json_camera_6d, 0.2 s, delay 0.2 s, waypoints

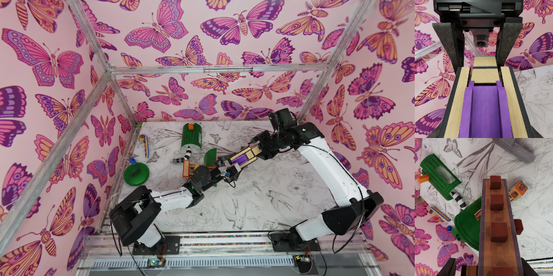R 203 47 746, -45 27 85, 50 87 -2, 54. L 130 100 739, 84 -48 26, 50 86 -2, 66. Camera 888, -1 -62 -78
{"right": {"position": [0.203, 0.047, 0.746], "rotation": [0.741, -0.420, 0.523, 0.501, 0.865, -0.015], "gripper": 0.054}, "left": {"position": [0.130, 0.100, 0.739], "rotation": [0.212, -0.146, -0.966, 0.503, 0.864, -0.021], "gripper": 0.066}}

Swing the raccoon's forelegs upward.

{"right": {"position": [0.205, 0.050, 0.749], "rotation": [0.743, -0.429, 0.514, 0.512, 0.859, -0.024], "gripper": 0.055}, "left": {"position": [0.129, 0.096, 0.733], "rotation": [0.192, -0.127, -0.973, 0.516, 0.857, -0.011], "gripper": 0.025}}
